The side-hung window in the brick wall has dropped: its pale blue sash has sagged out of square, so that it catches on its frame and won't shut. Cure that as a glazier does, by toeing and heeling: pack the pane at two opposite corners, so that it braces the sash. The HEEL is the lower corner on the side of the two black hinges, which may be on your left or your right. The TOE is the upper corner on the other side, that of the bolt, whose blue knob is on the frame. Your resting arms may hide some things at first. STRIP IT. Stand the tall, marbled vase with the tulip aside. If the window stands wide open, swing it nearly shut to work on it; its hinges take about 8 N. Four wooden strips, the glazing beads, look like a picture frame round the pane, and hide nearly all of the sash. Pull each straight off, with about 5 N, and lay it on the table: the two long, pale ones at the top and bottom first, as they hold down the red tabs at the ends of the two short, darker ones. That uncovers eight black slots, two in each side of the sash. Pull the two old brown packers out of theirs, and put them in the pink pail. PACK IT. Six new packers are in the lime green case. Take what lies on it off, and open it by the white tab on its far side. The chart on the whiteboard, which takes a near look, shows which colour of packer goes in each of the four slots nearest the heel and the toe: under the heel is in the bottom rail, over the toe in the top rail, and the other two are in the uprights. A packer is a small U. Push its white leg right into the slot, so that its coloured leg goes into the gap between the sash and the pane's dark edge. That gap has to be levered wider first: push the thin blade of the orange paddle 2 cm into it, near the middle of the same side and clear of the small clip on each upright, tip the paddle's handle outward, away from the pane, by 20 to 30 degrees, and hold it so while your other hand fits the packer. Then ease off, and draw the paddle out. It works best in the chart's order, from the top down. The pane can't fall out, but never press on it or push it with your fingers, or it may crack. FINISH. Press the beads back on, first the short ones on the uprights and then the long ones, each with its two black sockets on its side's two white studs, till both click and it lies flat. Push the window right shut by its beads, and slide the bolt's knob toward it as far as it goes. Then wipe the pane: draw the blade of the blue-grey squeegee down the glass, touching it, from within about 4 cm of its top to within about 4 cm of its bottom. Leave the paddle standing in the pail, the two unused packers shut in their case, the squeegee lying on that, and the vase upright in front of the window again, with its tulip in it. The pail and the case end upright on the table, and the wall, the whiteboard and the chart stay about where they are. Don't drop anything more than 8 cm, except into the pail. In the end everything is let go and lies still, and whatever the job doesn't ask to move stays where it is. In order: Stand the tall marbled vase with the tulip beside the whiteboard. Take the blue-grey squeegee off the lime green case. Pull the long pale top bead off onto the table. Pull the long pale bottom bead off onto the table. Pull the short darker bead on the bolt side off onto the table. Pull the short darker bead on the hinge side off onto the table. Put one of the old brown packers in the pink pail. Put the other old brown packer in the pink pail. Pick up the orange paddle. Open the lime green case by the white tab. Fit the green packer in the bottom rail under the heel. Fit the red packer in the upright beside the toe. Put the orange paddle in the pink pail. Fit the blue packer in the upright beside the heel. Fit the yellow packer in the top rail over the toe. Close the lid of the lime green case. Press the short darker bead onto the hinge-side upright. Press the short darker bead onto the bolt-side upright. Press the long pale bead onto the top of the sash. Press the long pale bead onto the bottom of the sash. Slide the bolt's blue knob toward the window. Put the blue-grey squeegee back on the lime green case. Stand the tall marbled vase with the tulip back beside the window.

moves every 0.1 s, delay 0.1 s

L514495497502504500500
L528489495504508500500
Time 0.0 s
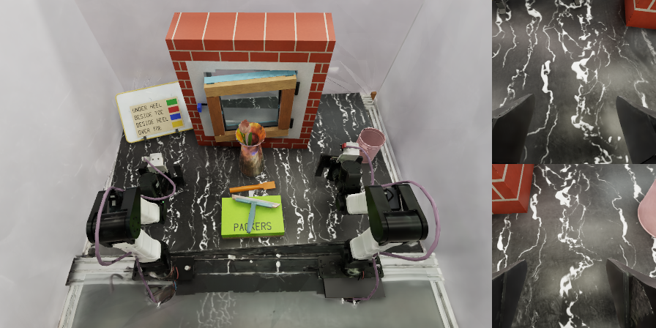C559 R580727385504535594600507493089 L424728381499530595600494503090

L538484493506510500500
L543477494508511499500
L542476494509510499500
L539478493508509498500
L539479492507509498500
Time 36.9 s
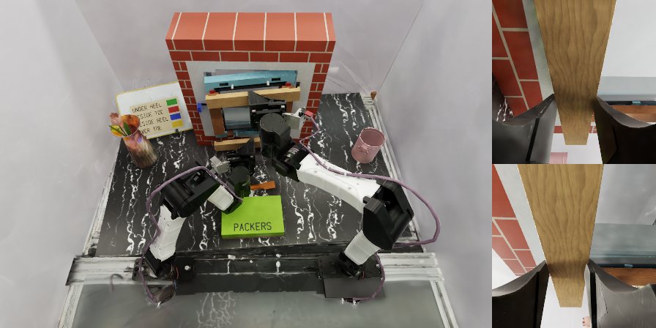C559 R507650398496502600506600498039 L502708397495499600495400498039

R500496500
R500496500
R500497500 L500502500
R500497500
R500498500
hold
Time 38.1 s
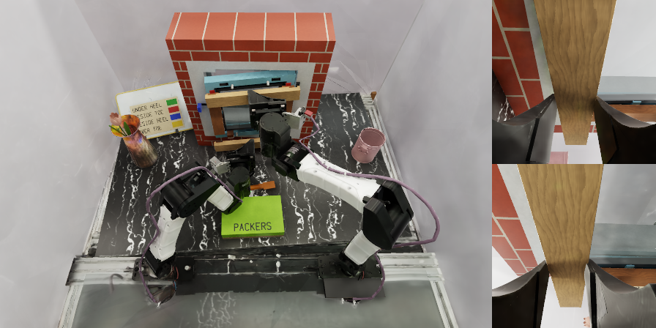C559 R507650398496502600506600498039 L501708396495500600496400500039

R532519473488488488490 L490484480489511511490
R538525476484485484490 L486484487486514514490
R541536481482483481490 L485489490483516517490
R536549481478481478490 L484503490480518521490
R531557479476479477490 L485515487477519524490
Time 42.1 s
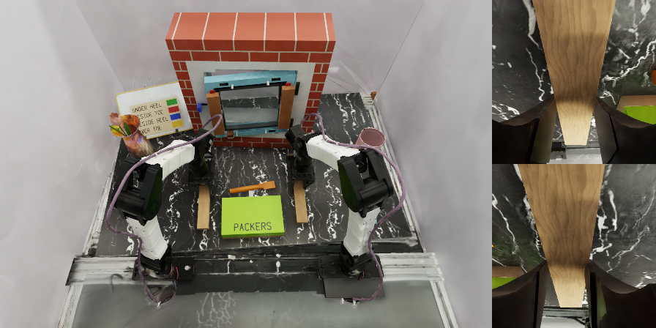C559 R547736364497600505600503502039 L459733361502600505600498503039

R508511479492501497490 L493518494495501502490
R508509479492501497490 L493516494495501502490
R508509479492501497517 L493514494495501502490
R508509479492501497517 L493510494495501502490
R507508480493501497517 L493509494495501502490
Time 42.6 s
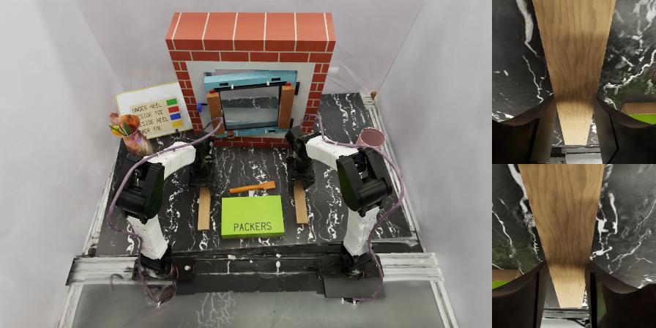C559 R547738363498600504600502502046 L459736361502600506600497503039

R505504486495500498500 L493509493494501502490
R503501492497500499500 L492509493494501503490
R501499495 L493508493495501502490
R501499496 L494504494496500502490
R500499497 L496501495497500501518
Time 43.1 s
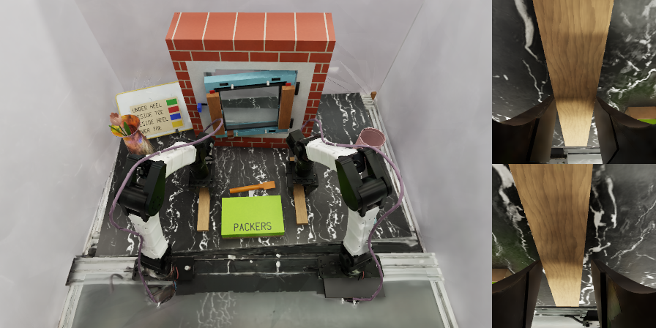C559 R549739360499600500600501502055 L458738360501600503600498502039

L497500496498500501518
L498500497498500501518
L499499498
hold
hold
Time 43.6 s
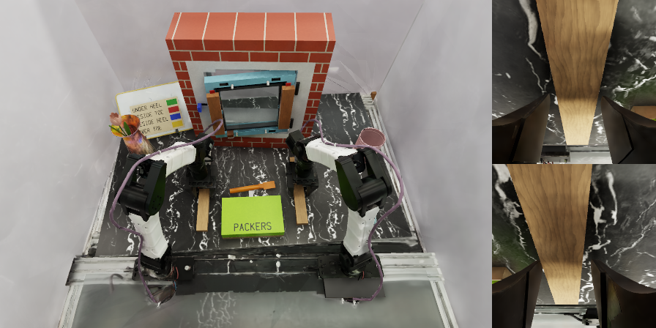C559 R549739359500600499600500502055 L457739359500600501600500502056

hold
L501499502
L501499502
L501499502
L501499502
L501499502
L501499502
L501499502
L501499502
L501499502
L501499502
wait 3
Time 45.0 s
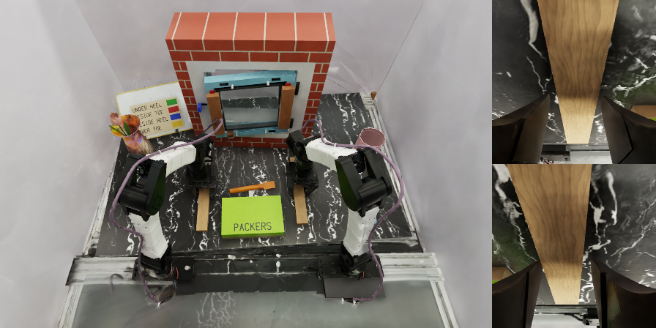C559 R549739359500600499600500502055 L457738359500600501600500502056

hold
R500485501 L500486500
R500471501 L501472500501500500500
R498460505506500500524 L502462503506500500524
R495452512512500501524 L504457504511500500524
R493452517520500501518 L506457506517500500518
R494455521525501500500 L509459511522499500500
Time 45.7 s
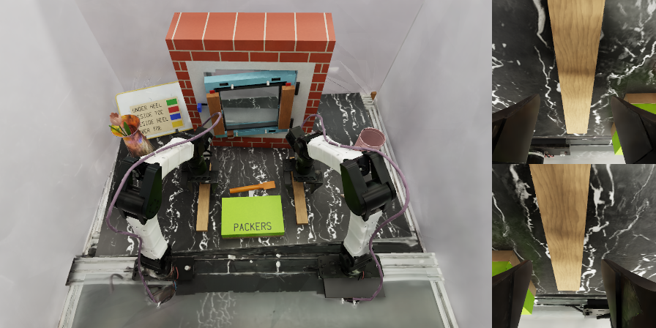C559 R548731359499600502600501502078 L457730361500600506600500502079

R495460524528501499500 L512463514525499500500
R496464526529502499500 L512467517528499500500
R496467528530502499500 L511470519529498500500
R495468531531502499500 L511471521530498500500
R494467533532502499500 L512470524531497500500
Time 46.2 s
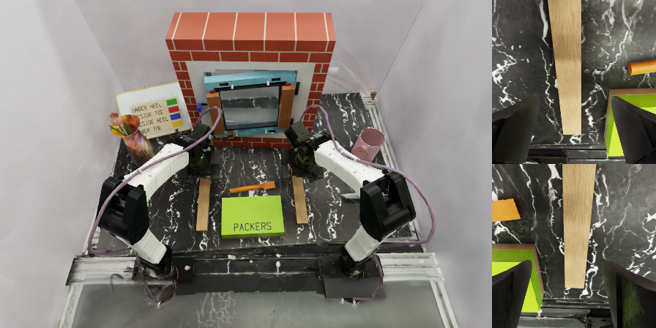C559 R545718363498595530600501504079 L461717365500594533600500500080

R494464535534503500500 L513469526532497500500
R494462536534503501500 L513468527533497499500
R494460536535504501500 L512466527533497499500
R494458537536503501500 L512464527534497498500
R493457536536503501500 L512461528535497498500
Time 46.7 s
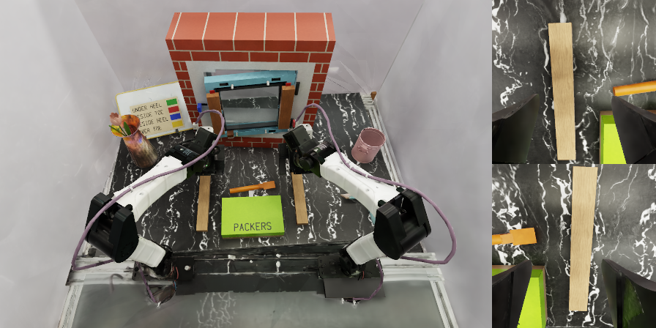C559 R542708370498581558600500504079 L465708371498579561600502500080

R494455537536503501500 L513460528535498498500
R494452537537503501500 L512458528535498498500
R494450537537503501500 L512457528536498498500
R494448535538503501500 L512455527536498498500
R493445535538503502500 L512452526537499498500
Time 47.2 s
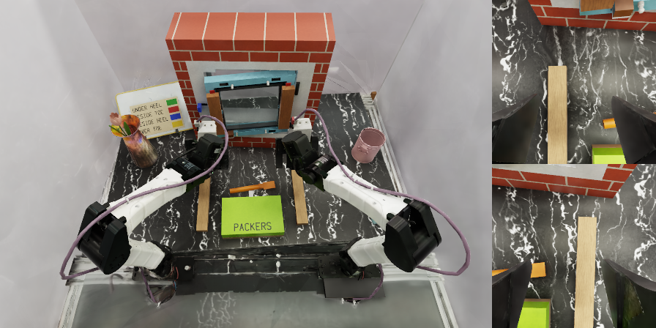C559 R539700378497558582600499505079 L468699379497554584600503502080

R494443533539503502500 L512450525537499497500
R494441532539503503500 L512448524537499497500
R495439530539503503500 L512446522537499497500
R496442531535503504500 L511449523533499496500
R497447531531503504500 L509457523529499497500
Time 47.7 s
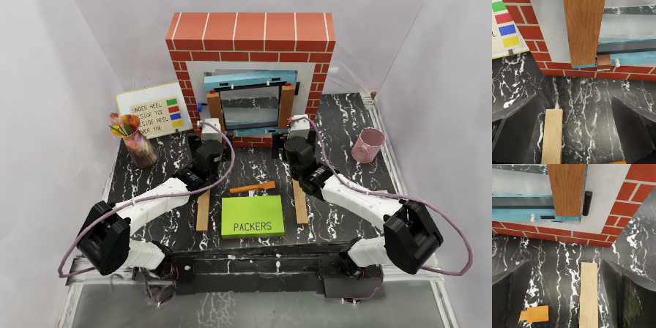C559 R536688387496526596600497505079 L472688387497522597600503502080

R498460532523503503500 L506468525522499497500
R500471532517503502500 L503475525517500498500
R503477533512504501500 L501480525512500497500
R503475534510503502500 L499480526509500497500
R500471526510501503500 L503477519509502496500
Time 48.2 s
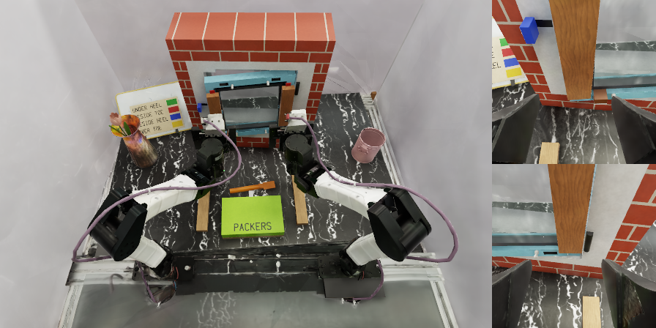C559 R534684396497510599600496503079 L474684396495506600600504505080

R499470523510500503500 L506478516508503496500
R500474521509500503500 L506482515507504497500
R499476520509500503500 L505484513506503497500
R500478520508501503500 L505485513506503497500
R500477519508501502500 L505485511506503497500
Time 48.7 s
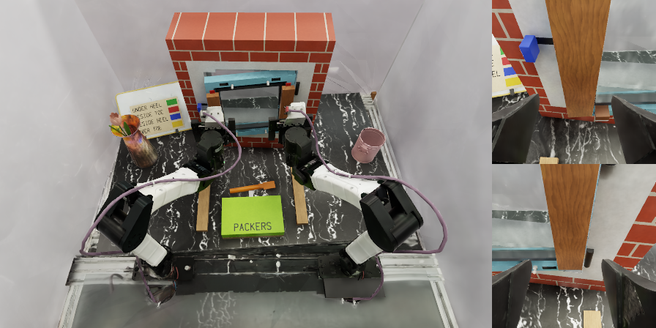C559 R534682402497508600600497503079 L473682402494505600600503506080

R500476519508501502500 L506484512506503497500
R501476520508501502500 L505484512506503497500
R502477519508501502500 L504484512506503497500
R501478519508501502500 L504485512506503497500
R501478517508501502500 L505486510506503498500
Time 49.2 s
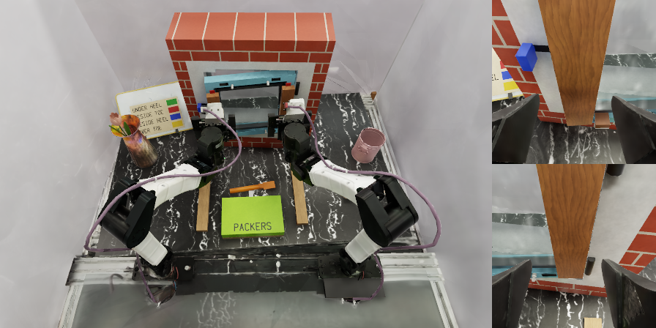C559 R534682406497508600600497503079 L473682405494504600600502506080

R501477514508501503500 L505486507506503498500
R502477511508501503500 L505485504506504498500
R502476510508501503500 L505484503507503497500
R502477510508501503500 L505484503507503497500
R502476510508501503500 L504483503507503497500
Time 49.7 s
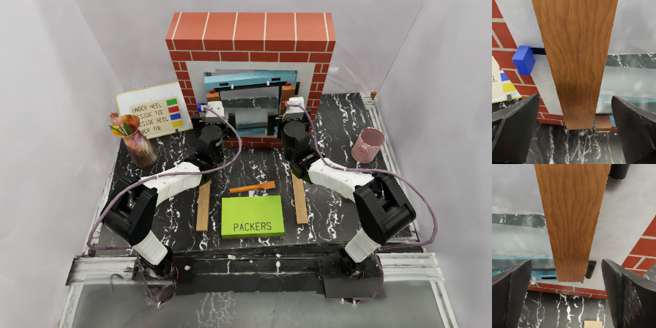C559 R534682407497508600600497503079 L473682406494504600600503505080

R502479509507501502500 L504486503506503497500
R501485506505500501500 L503489502504502498500
R500493503 L502493501503501499500
L501496500
R499502500
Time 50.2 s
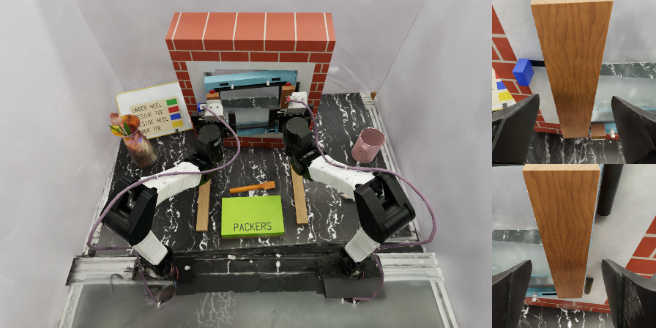C559 R534676410498501600600499502079 L474679407497499600600500503080

R499502500
R500502499
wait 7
R499501500 L499502498
R498500501 L499501497
R499500501500499500460 L499501497499499500460
R498500501500499500460 L499502497499499500460
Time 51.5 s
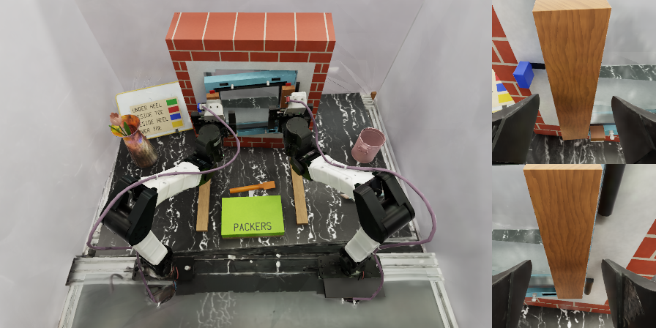C559 R534676410498501600600499502074 L474678407497498600600500503075

R499500501500499500460 L499502497499499500460
R499500501500500500460 L499501497499499500460
R499500501500500500461 L500501497499500500461
R499500501500500500462 L499502498499500500462
R499500501500500500462 L499502498499500500462
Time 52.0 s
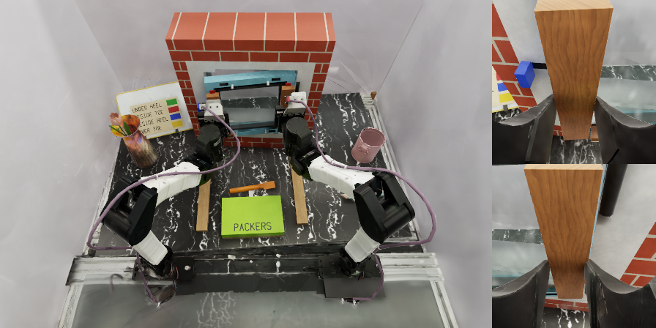C559 R534676410497501600600499503039 L474678407496498600600500504039

R500500497 L499502495
R500500494 L499502491
R500501490 L499502488
R500501486 L499502485
R501501481 L499502480
R502501477 L499503480
R502501475 L498502482
